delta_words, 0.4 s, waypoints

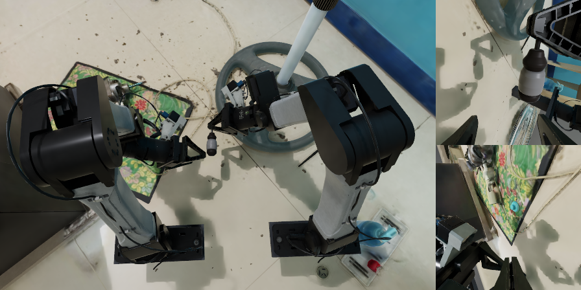R -8 692 252, -82 58 1, 58 82 0, 5. L -54 693 161, 83 56 -3, 56 -83 4, 68. Camera 846, 1 96 27, 100 -1 0

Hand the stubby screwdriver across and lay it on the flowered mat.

R left 7 up 9 near 5 tipnear 1 ccw 1 tipleft 3 close 4 L right 26 up 12 away 20 tipaway 1 ccw 1 tipright 2 open 1
